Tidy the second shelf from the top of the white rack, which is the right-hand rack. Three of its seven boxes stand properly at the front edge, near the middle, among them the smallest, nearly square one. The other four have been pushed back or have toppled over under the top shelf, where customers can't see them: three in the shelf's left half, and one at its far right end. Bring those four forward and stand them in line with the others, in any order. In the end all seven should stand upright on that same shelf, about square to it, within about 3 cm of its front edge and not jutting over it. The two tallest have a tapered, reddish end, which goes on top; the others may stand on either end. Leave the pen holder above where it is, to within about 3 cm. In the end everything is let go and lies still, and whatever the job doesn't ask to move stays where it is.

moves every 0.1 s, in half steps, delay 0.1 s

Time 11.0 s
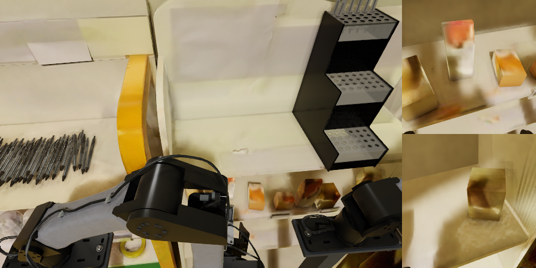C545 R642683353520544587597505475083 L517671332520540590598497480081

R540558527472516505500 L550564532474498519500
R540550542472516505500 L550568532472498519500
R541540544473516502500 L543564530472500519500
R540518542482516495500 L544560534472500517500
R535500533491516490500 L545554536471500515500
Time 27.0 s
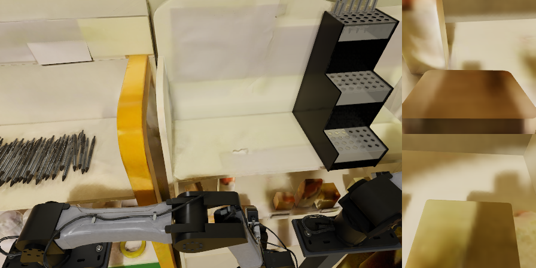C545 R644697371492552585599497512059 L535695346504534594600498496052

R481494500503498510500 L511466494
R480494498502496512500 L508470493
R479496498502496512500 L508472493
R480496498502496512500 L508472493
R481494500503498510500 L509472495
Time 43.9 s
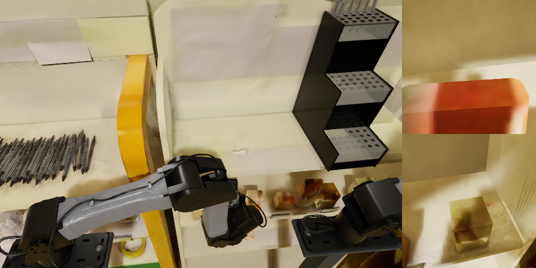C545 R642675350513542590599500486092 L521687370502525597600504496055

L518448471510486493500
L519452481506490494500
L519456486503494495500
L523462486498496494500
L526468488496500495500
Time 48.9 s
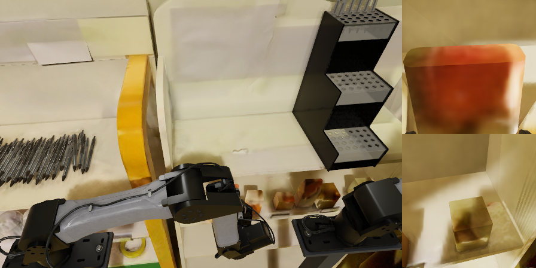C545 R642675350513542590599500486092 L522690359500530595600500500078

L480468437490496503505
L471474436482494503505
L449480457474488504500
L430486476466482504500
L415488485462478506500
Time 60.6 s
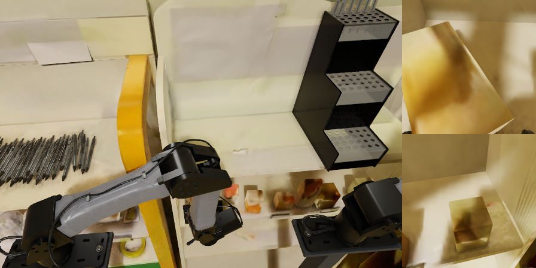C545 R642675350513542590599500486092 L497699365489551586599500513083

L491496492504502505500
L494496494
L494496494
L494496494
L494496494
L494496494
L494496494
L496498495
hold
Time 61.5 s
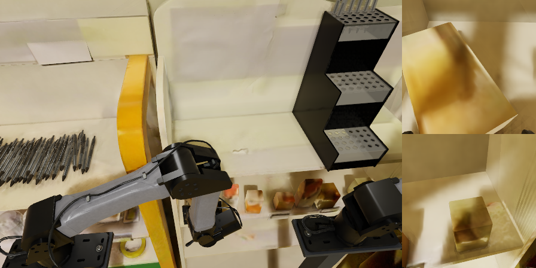C545 R642675350513542590599500486092 L497699364489550586599501512083

hold
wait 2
L499500504
L500500508
L501500516
L501500523
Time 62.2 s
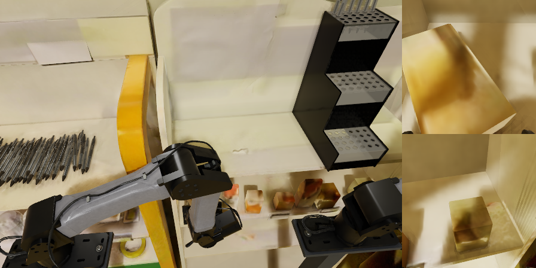C545 R642675350513542590599500486092 L497699364489549587599502512083

L498500532
L492500542499494498500
L494500535499494498500
L497502530499492496500
L503502529501492496500
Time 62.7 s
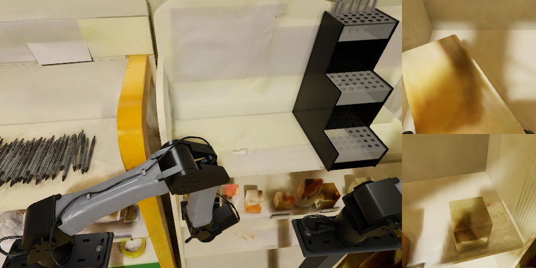C545 R642675350513542590599500486092 L495699368487548587599503513083

L504500526501492496500
L498500526499490498500
L493500525499488498500
L495500523499488498500
L492500521501488497500
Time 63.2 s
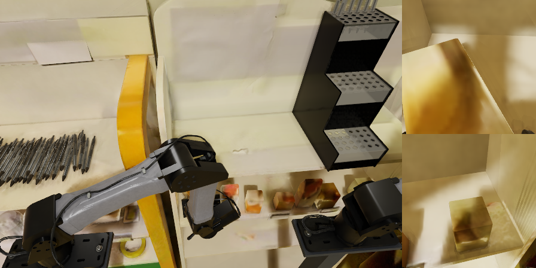C545 R642675350513542590599500486092 L495699371485548587599502516083

L491500519499488498500
L491500519499488498500
L491500519499488498500
L491500519501488497500
L493500517501490497500
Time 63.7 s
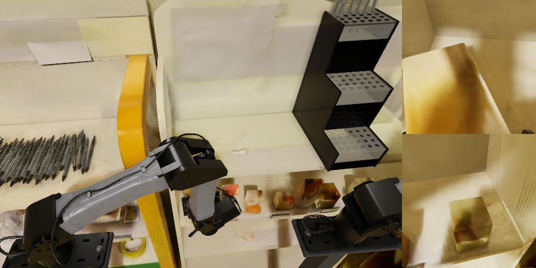C545 R642675350513542590599500486092 L495699373482547586598502520083

L494500514499492498500
L493500513499492498500
L495498510499492498500
L495498510499494498500
L495498510499494498500
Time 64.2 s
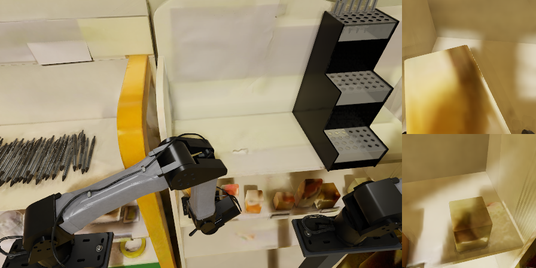C545 R642675350513542590599500486092 L494699373480547586598501521083

L497498511499494498500
L497498511499494498500
L497498509499494498500
L497498511499494498500
L497498511
L497498511
L497498511499494498500
L497498511
L497498509
L496500508
L497500505
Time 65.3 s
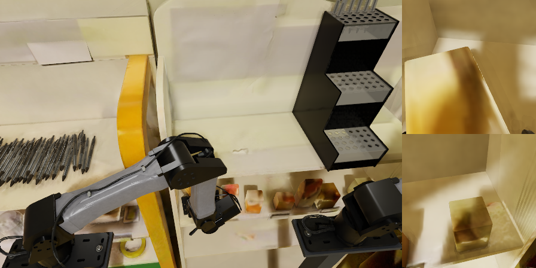C545 R642675350513542590599500486092 L494699374480547586597501522083

L498500507
L498500507
L498498507
L498500507
L498500507
L498498507
L498498507
L498500507
L498500507
L498498507500496500495
L497500505500496500495
L498500507500496500494
L500498506499496498494
L500500506499496498494
L500500506499496498494
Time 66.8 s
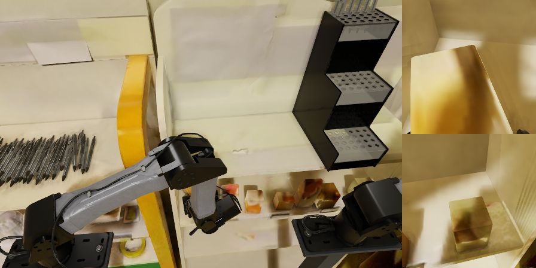C545 R642675350513542590599500486092 L494699374479547586597502523075

L500500506499498498494
L500498506499498498494
L500500506499498498494
L500500506499498498494
L500498506499498498494
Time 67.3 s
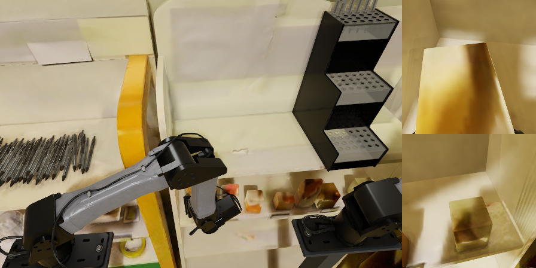C545 R642675350513542590599500486092 L494699374479547586597502523067

L500500506499498498494
L500500506499498498494
L500498506499498498495
L500498506499498498507
L505498490
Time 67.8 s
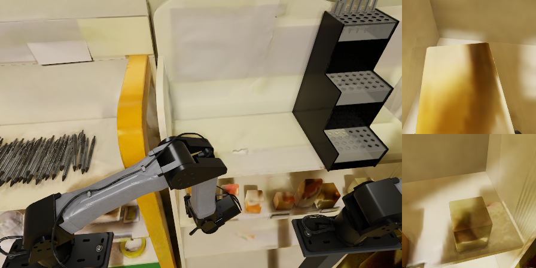C545 R642675350513542590599500486092 L494699374479547586597502523064

L509498474499502498500
L516496451499508498500
L519496433500512500500
L516496443498510501500
L514494450497512499500
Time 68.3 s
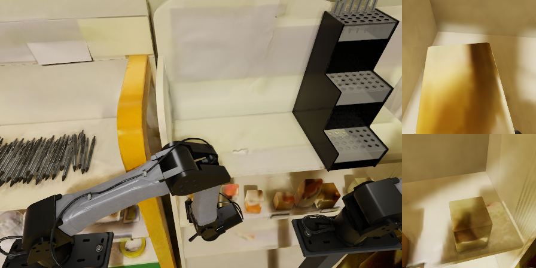C545 R642675350513542590599500486092 L496699368483546587598501519064

L508494458496512499500
L508494460496514499500
L514494471495512497500
L521494473493516498500
L521494474493518498500
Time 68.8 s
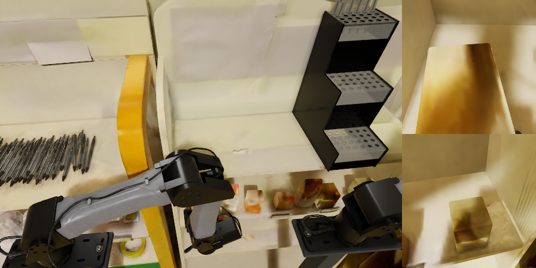C545 R642675350513542590599500486092 L495699361488544589599502513064

L522494476493518498500
L526494477492522496500
L526494477492524496500
L529494478492524496500
L529494480492522496500
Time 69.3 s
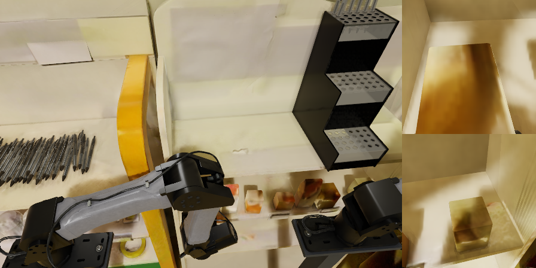C545 R642675350513542590599500486092 L495699358495545589600503505064

L531494484492520496500
L529496485494518495500
L529494487494516495500
L527496487494514494500
L524496490496510493500
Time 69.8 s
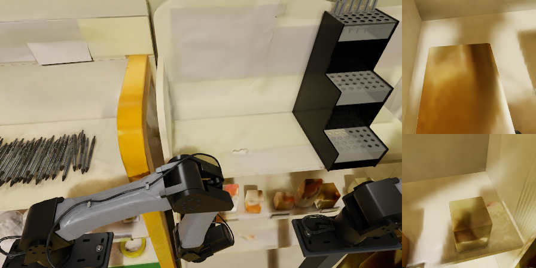C545 R642675350513542590599500486092 L495699356501546589600504497064

L523496493496508493500
L523496493496508493500
L521496493496506493500
L519496494496506495500
L519496494496506495500
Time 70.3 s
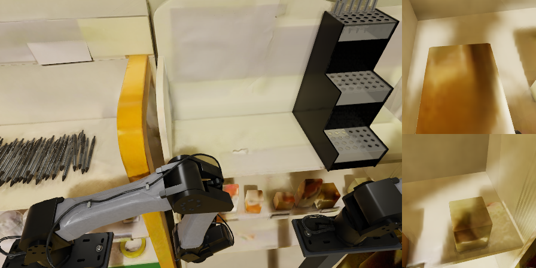C545 R642675350513542590599500486092 L496699355502546589600504495064

L519496494496506495500
L519496494496506495500
L519496494496506495500
L519496494496506495500
L517496495496504495500
L515496495496504495500
L515496495496504495500
L515496495496504495500
L515496495498504494500
L515496495496504495500
L515496495496504495500
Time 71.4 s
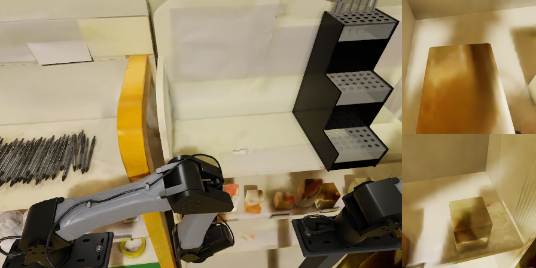C545 R642675350513542590599500486092 L496699355503547588600504494064

L513496496496504495500
L513496496498504494500
L514494498498502494500
L514494498
L512496498
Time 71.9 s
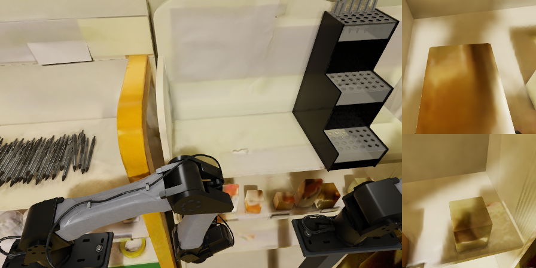C545 R642675350513542590599500486092 L497699355504547588600503494064

L512496498
L512496498
L512496498
L517490486
L524484476498498494500
L525482465498496494500
L523480461500492494500
L520480464500488494500
L515480468502486493500
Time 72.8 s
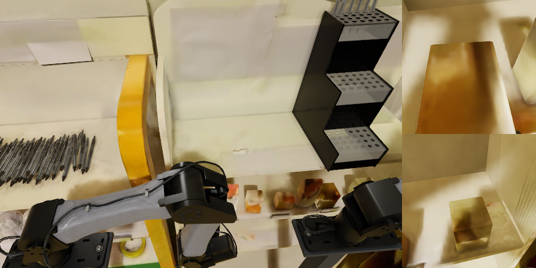C545 R642675350513542590599500486092 L499699349506548587600502492064

L509480470503484495500
L505480469503484497500
L497486470502484499500
L490494468503486503500
L488510468506488505500
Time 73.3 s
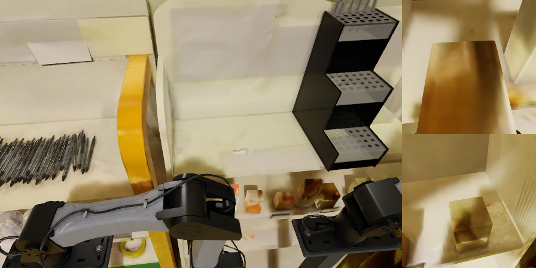C545 R642675350513542590599500486092 L501699341502548588600499498064

L488528468509488503500
L479556479514490506500
L465578488516492510500
L462590506516492510500
L460596521515492508500
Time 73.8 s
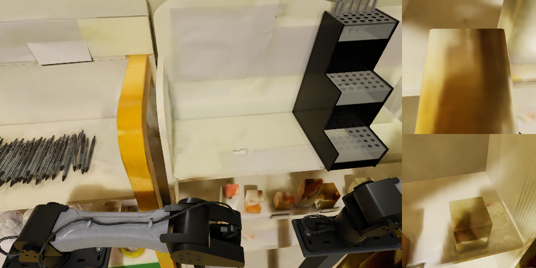C545 R642675350513542590599500486092 L505706336502540592600497499064

L460588538513492508500
L457576551513492508500
L459552557511492509500
L467532556513494508500
L475516546513496508500
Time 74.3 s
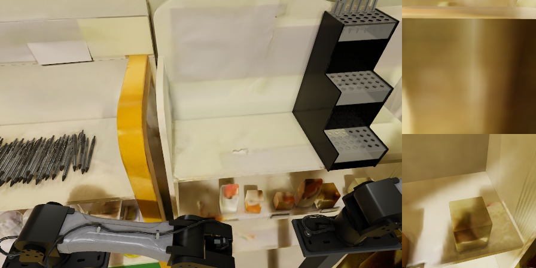C545 R642675350513542590599500486092 L502721340500534594600497501064

L481506540514496506500
L495478516512500505500
L505452494511502501500
L503414491511502503500
L510376493510500499500
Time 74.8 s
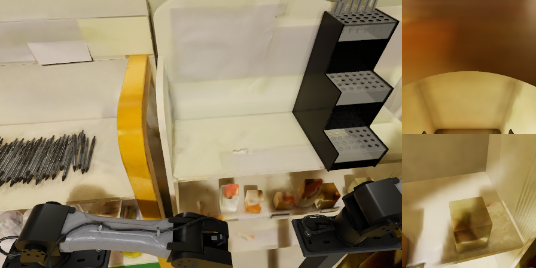C545 R642675350513542590599500486092 L499722343500532595600500500063

L523354501511498494500
L529350506510498493500
L521372506511498494500
L508394506510498499500
L499432504511498501500
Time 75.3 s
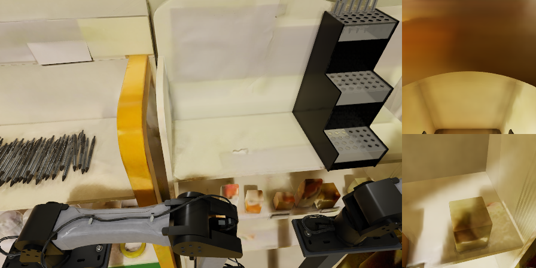C545 R642675350513542590599500486092 L501700342502532595600498499063

L497456505511498503500
L501468504509498501500
L499468504509498503500
L500468506509498503500
L502468506509498503500
L502468506509498503500
L502468506509498503500
L502468506509498503500
L502468506509498503500
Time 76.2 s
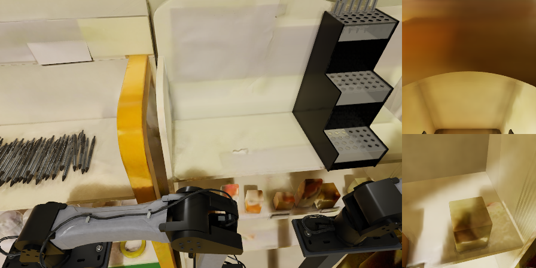C545 R642675350513542590599500486092 L501697342501532595600498499063

L502472506509498501500
L501478504509500501500
L499488503
L494494502
L498496501
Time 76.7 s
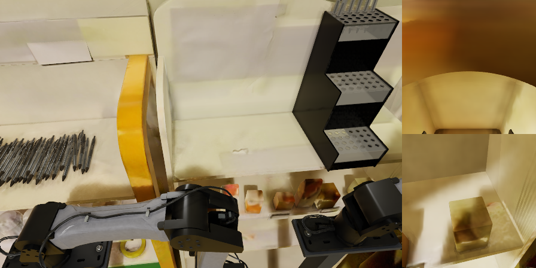C545 R642675350513542590599500486092 L501694342501528596600499499063

hold
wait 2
L497500518503498501500
L494502533503496501500
L491504551503494501500
L488506569504490499500
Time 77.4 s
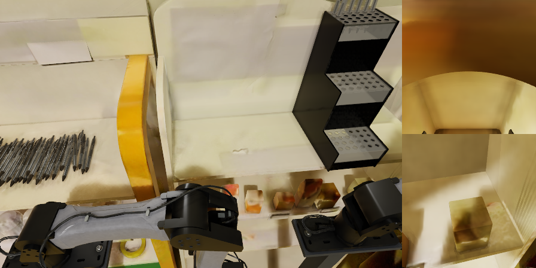C545 R642675350513542590599500486092 L501694344500528596600500500063

L488508575504490499500
L489512573506492500500
L488516550
L484524543
L482532535503498503500
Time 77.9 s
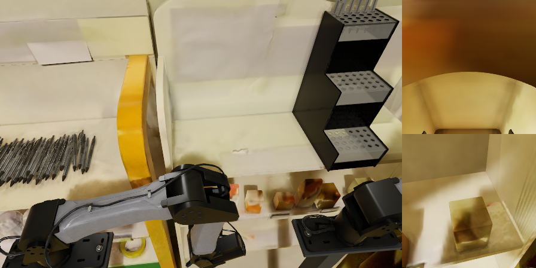C545 R642675350513542590599500486092 L500692356494525597600500506063

L479532532
L481538527
L491538519
L497538516
L495534512
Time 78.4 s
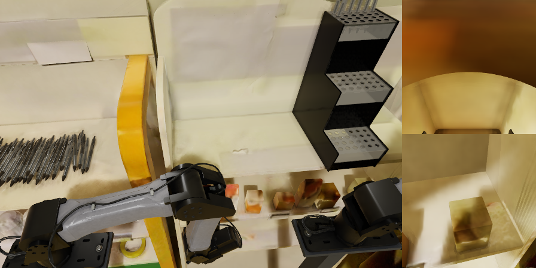C545 R642675350513542590599500486092 L498695360492524597600503507063

L493534511
L492538509
L492536507
L490536507
L490534507
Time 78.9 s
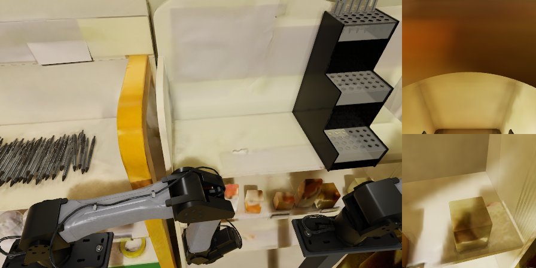C545 R642675350513542590599500486092 L498697361492523597600503507063

L490532507
L490530507
L490528507
L490526507
L490526507
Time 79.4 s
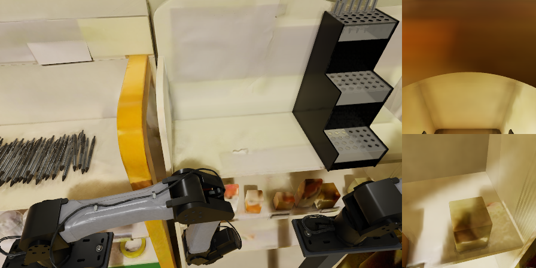C545 R642675350513542590599500486092 L498699361492523597600503507063

L490526507
L490526507
L489526506
L489526506
L489526506
L489526506
L489526506
L491522505
L497514503
L501510502
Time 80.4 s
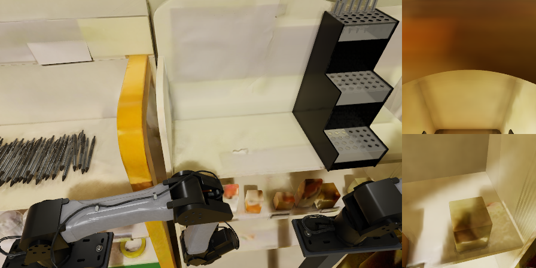C545 R642675350513542590599500486092 L497701362492523597600502508063

L501508502
L501508502
L501508502
L502508499
L502508499
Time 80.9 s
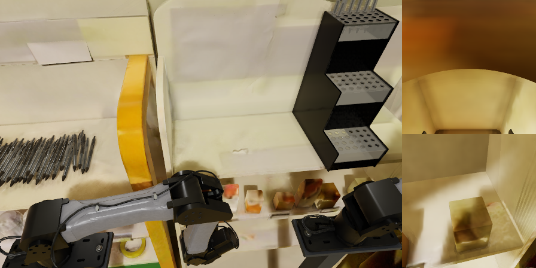C545 R642675350513542590599500486092 L497701362492522597600501508063

L502508499
L502508499
L502508499
L502508499
L502508499
L502508499
L502508499
L502504499
L501498497499502503500
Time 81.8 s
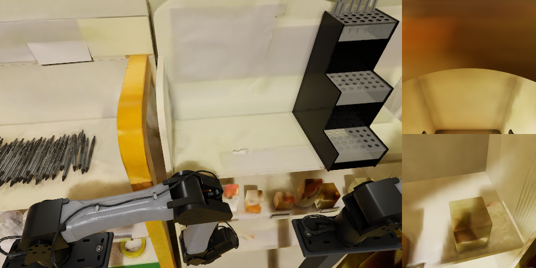C545 R642675350513542590599500486092 L497701362492522597600501508063

L501498497499502503523
L501498497499502503523
L499498498500500500513
L499496498
L499496498
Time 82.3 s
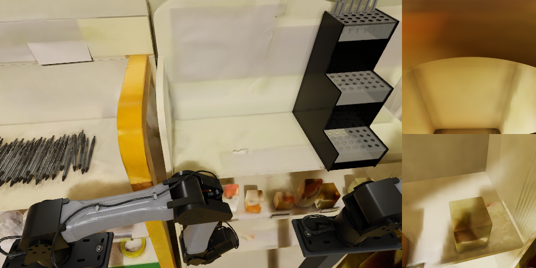C545 R642675350513542590599500486092 L497701362493523597600501507085

L499496498
L496494487503498501500
L493490477504498501500
L496484461506500500500
L498478448509500501500
L499472431508504504500
L499464423508506504500
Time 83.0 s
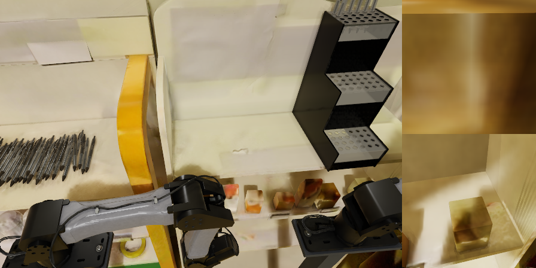C545 R642675350513542590599500486092 L497703357494524597600501506085

L511440421503508503500
L524418423499512503500
L537388423494512502500
L545372423490514501500
L543370424486514502506
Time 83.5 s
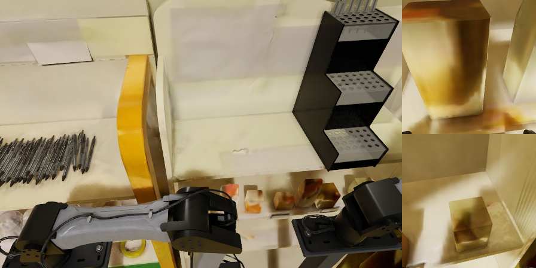C545 R642675350513542590599500486092 L502694342503527596600502496085

L535376426487514504506
L523398438489510506500
L509420449492508507500
L495442464497504509500
L489450472497504509500
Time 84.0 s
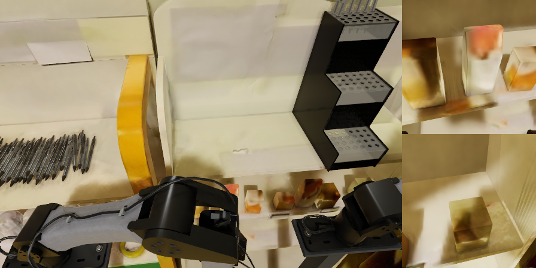C545 R642675350513542590599500486092 L512677330513534593599497487091

L488460481500502508500
L490462488
L493466492
L493466492
L494466494
